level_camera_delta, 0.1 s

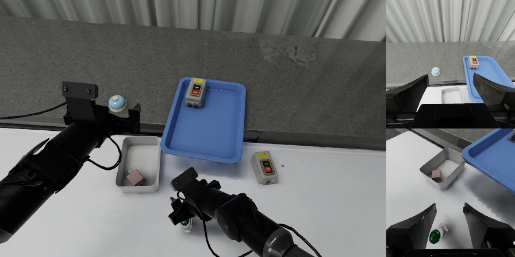R -27 580 198, -48 73 49, 77 8 63, 53. L -180 385 333, 9 43 90, 99 2 -11, 100. Camera 689, 0 82 58, 100 0 0

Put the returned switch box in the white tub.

R540470480517501507501 L529470538510498498500
